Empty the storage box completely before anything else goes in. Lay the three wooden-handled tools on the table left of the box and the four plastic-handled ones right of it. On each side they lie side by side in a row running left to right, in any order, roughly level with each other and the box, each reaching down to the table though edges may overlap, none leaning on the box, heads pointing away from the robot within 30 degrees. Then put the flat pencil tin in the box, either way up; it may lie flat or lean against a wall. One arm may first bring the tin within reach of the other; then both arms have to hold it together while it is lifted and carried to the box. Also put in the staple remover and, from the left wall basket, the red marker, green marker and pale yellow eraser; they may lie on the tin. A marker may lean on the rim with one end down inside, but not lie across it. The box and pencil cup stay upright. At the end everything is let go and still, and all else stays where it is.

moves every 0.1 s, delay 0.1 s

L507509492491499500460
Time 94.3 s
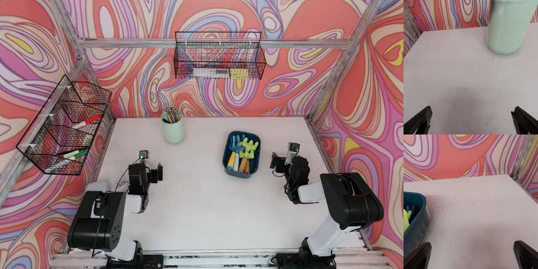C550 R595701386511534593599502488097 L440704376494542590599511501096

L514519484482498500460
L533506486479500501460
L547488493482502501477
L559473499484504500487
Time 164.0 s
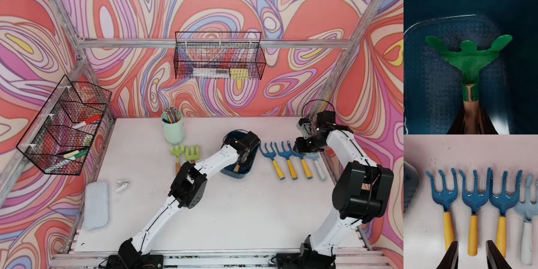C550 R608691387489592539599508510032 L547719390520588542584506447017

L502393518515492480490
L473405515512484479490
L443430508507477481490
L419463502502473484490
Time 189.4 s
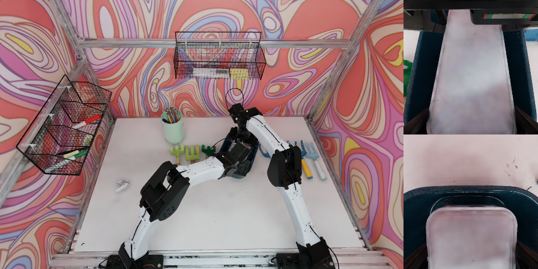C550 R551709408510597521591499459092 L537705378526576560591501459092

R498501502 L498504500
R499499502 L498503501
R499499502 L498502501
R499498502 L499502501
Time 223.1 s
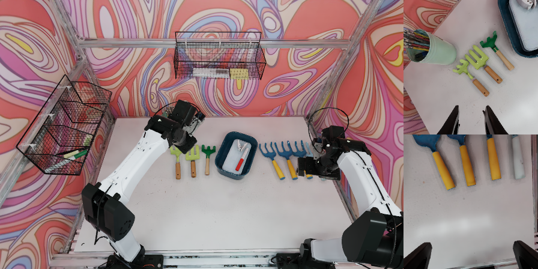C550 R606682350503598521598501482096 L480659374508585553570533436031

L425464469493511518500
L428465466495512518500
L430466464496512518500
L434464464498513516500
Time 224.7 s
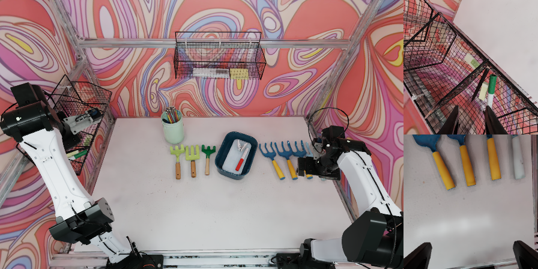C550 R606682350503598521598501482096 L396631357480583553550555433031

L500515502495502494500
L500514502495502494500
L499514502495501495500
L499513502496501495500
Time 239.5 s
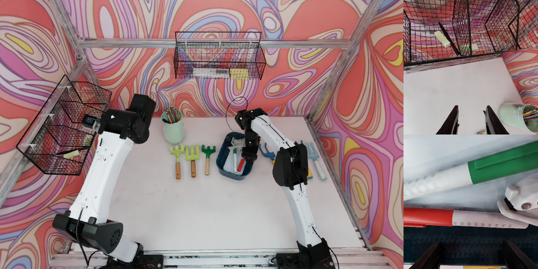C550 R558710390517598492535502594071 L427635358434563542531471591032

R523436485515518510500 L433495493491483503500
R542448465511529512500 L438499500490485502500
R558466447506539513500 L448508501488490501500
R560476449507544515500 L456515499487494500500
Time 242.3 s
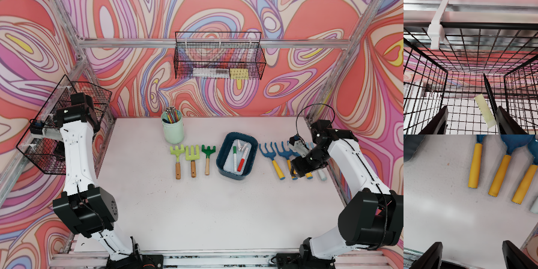C550 R598684355494599512594502534071 L382647352426567498499501600058

L495511502503500498500
L496509501504498498500
L497508501505497498500
L498508501506497498500
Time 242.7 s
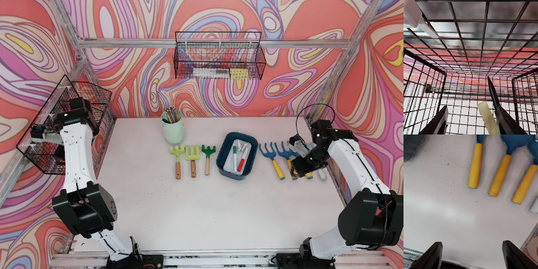C550 R598684355494599512594502534071 L380651352426567496497503600058

L499509502506496498500
L500509501506496498500
L500508502506496498500
L501507502505498498500
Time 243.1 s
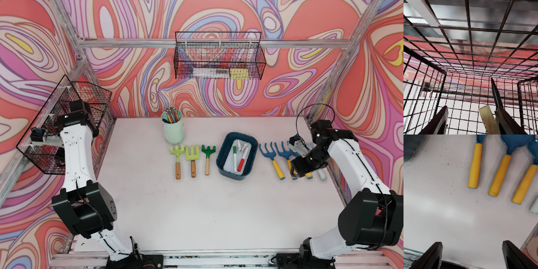C550 R598684355494599512594502534071 L379654352426567494492501600058

L501503502504499498500
L501502502504500498500
L502501502503500498500
L502501502503500498500
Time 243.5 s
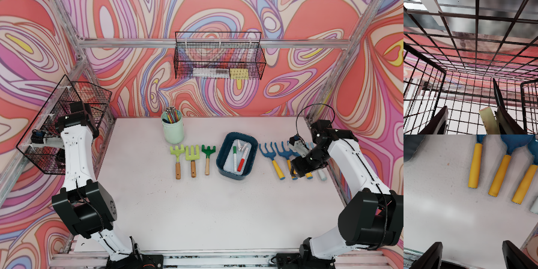C550 R598684355494599512594502534071 L378655351427568493491500600058

L502501502503500498500
L502501502503501498500
L502500502
L502499502
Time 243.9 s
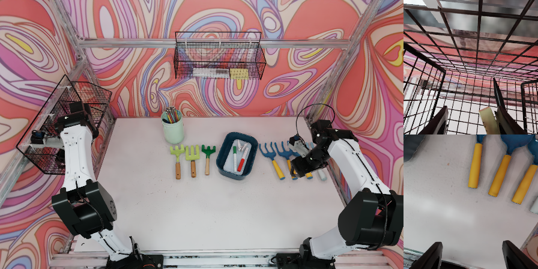C550 R598684355494599512594502534071 L378656352427568493490499600058

L501498502
L501498502
L501498501
L501498501
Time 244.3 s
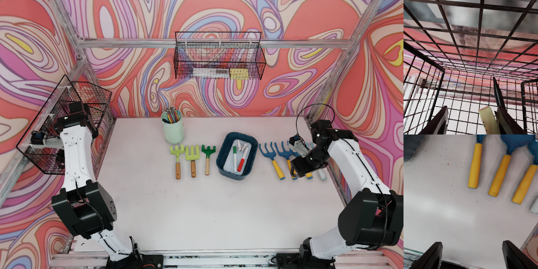C550 R598684355494599512594502534071 L379656352428569494491498600058

L500498501
L500498500
hold
hold
L499499500499500501460
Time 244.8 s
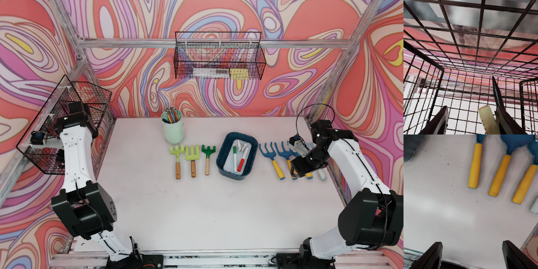C550 R598684355494599512594502534071 L379656352428570495491497600058

L499499500499500501460
L499500500499499501469
L499501500499499500489
L499501500499499500491
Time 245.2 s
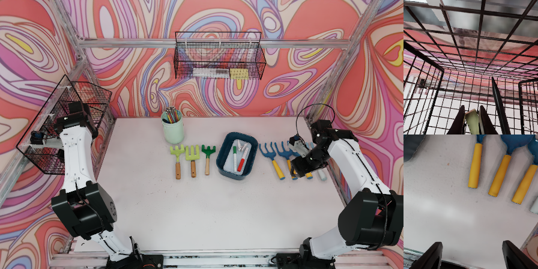C550 R598684355494599512594502534071 L379655352428569496491497600017

L500501500499500500492
L500501500499500500492
hold
L503497499499501500490
L506492499500502499490
L508487498500503500490
L510483498501504500490
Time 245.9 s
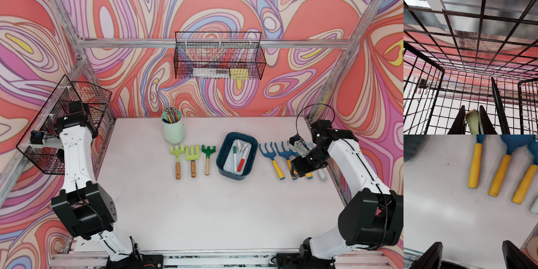C550 R598684355494599512594502534071 L379654352428569496491496600016

L512480497501504500490
L514476496501505500490
L516471495502505500490
L517469494502506500490
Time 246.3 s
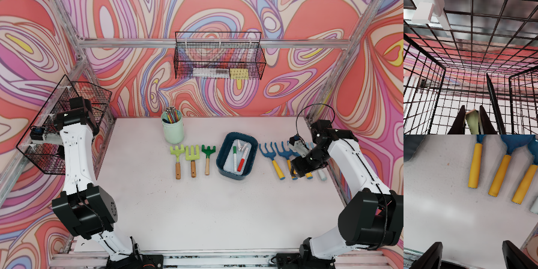C550 R598684355494599512594502534071 L382649353427569499494496600016

L518464495503506500490
L519460496505506501490
L528461499507508501490
L537468501508510502490
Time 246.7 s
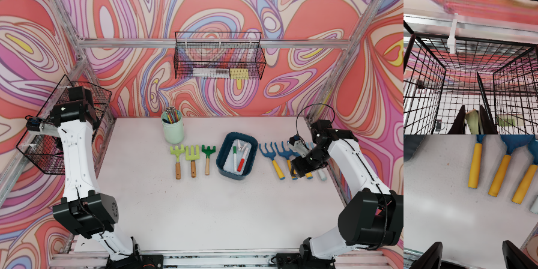C550 R598684355494599512594502534071 L387637354426567508501488599016

L554482499506515501490
L566488494506517502490
L574491493507520502490
L575493497508521503490
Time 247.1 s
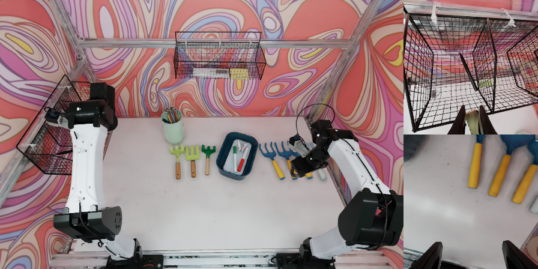C550 R598684355494599512594502534071 L407631356429565528521481596016

L577501508507525503490
L580508517506529503490
L578520523504532503490
L576527527503534503490
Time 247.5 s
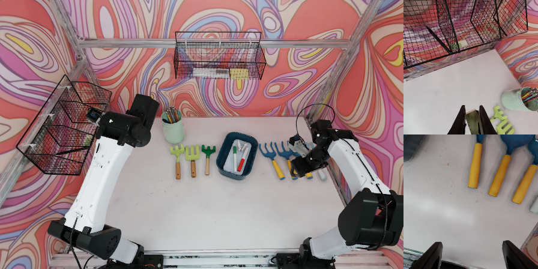C550 R598684355494599512594502534071 L435633358442562553552478582016

L574533528501536504490
L576534531501538503490
L579535531500540503490
L582535531500542502490
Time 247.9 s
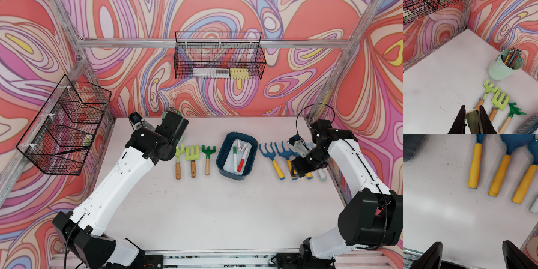C550 R598684355494599512594502534071 L458646364461562568579485559016

L582536531500542502490
L583539532500542502490
L583543532499540503490
L583543531499538502490
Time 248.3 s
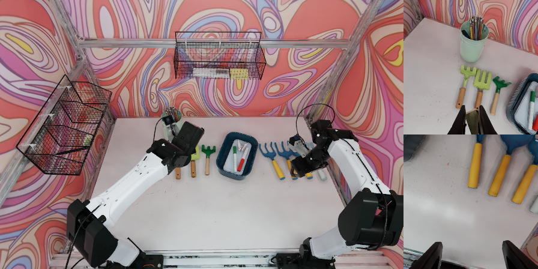C550 R598684355494599512594502534070 L480660371487564576596491525016

L581542530500533501490
L580542529501528500490
L579543527501523500490
L580540528502519499490
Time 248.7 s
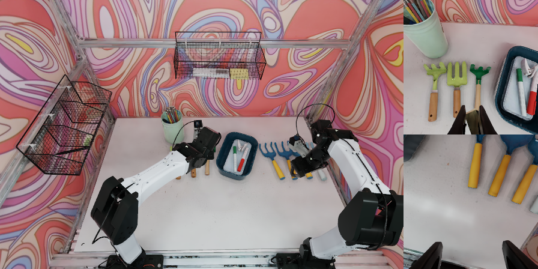C550 R598684355494599512594502534070 L502678379505569572600497496016

L577534528502515497490
L572531526502512497490
L557530520501509497490
L545530515500506499490
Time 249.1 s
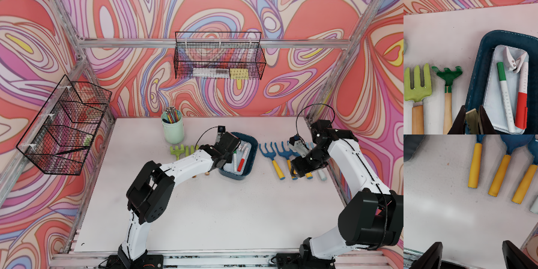C550 R598684355494599512594502534070 L521693385512571570599500483016

L529526509499504500490
L521522507499503500490
L513518504499503500490
L509516503499502500490
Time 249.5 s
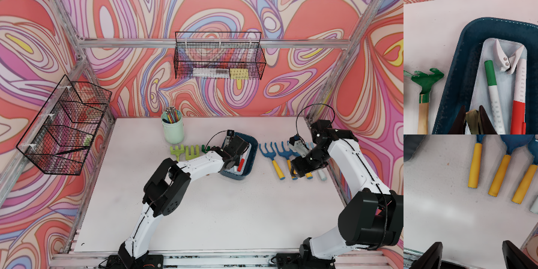C550 R598684355494599512594502534070 L531704389513573567598502480016

L508514503
L509512503499502499490
L509507503
L509503503
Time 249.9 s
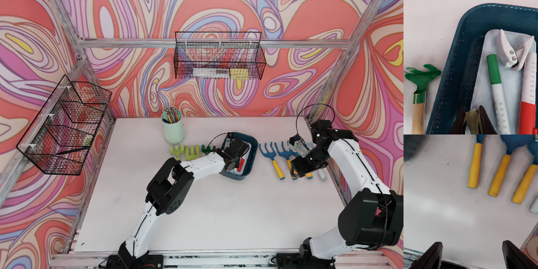C550 R598684355494599512594502534070 L531708388511575566598503479016

L508501503501502498490
L508501502501502498490
L507501502
L506501501
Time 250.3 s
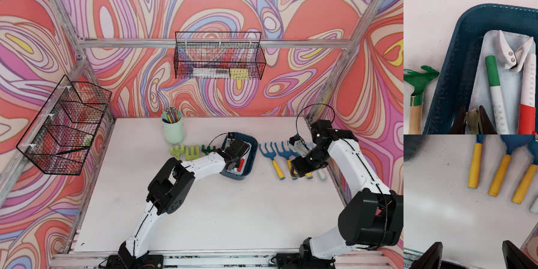C550 R598684355494599512594502534070 L532709389512574566598503479016

L504500500
L503499500
hold
hold
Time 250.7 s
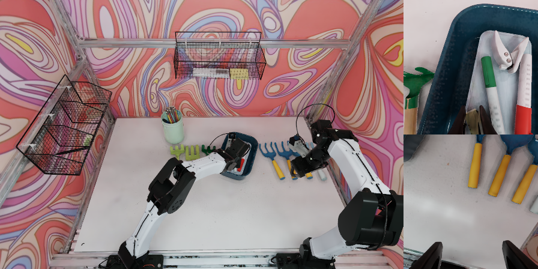C550 R598684355494599512594502534070 L533709389513574566598502478016

hold
hold
L499500500500500500514
L499500500500500500513
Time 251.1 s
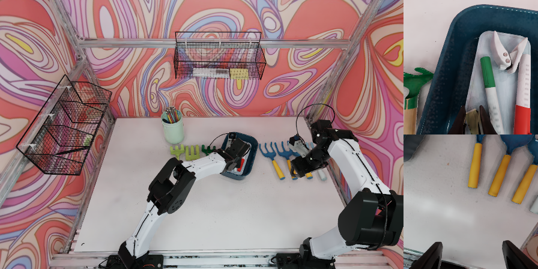C550 R598684355494599512594502534070 L533709389514574566597502478016

L504490497500506499510
L509481493500511499500
L502473484497523501500
L493463476495534502500
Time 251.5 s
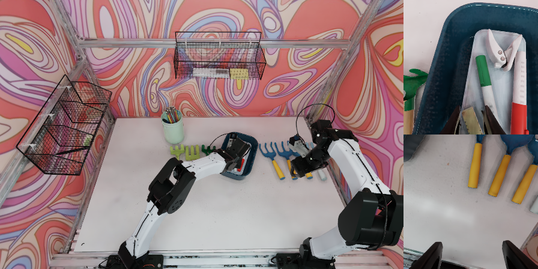C550 R598684355494599512594502534070 L535709388518575564596502471028

L480459471494543504500
L469460472494548505500
L461473474495547507500
L458487469496545508500
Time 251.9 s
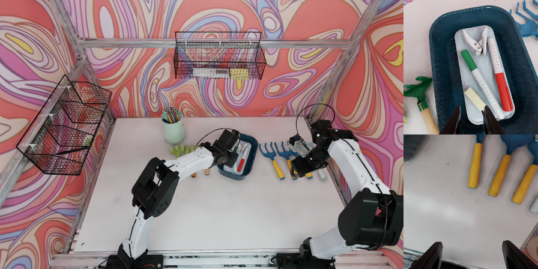C550 R598684355494599512594502534070 L529698383537578550579502438028

L459504464495538508500
L460512461495531507500
L472519469493521506500
L484523478493514504500
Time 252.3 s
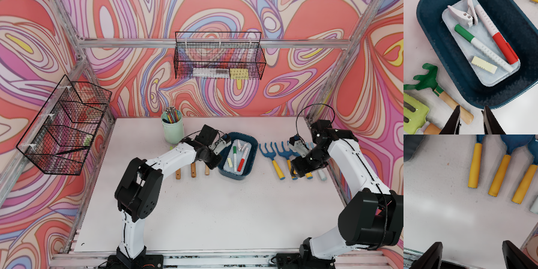C550 R598684355494599512594502534070 L516700377544584533554505416028

L497521487493508503500
L501526490492505503500
L504525493492502503500
L508514495494501501500
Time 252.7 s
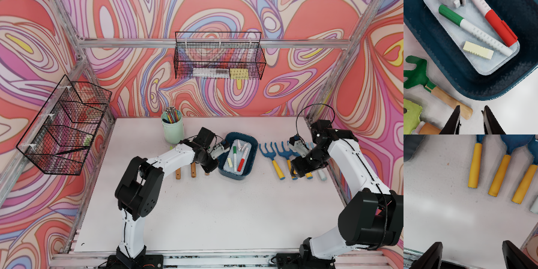C550 R598684355494599512594502534070 L514706374543586526547503412028

L510501499497501499500
L513495501
L513496501
L513497502
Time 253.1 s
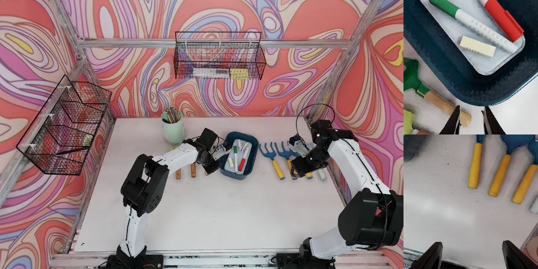C550 R598684355494599512594502534070 L516708375542588524546502411028

L509498500
L505499498
L502500497
L502500497
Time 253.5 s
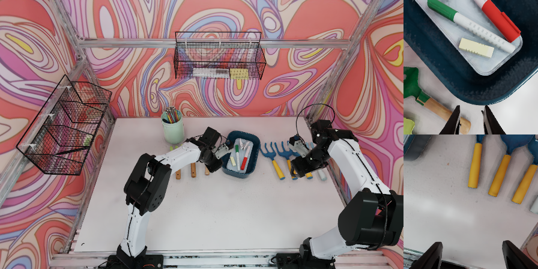C550 R598684355494599512594502534070 L519708376543587524545502411028

L502500497
L502500497
L502500497
L501500497
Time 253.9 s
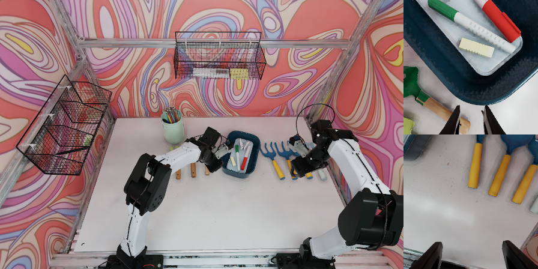C550 R598684355494599512594502534070 L519708376543587523546501411028

L501500498
L501500498
hold
hold
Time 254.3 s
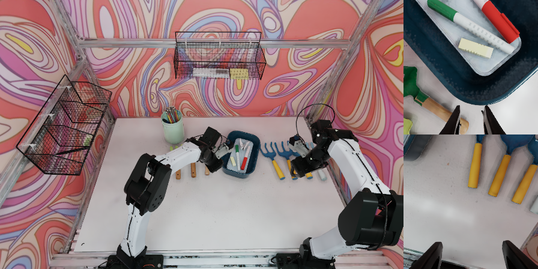C550 R598684355494599512594502534070 L519707376543587523547500412028

hold
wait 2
L490493495500498501500
L480486491500495501500
L462474480498490502500
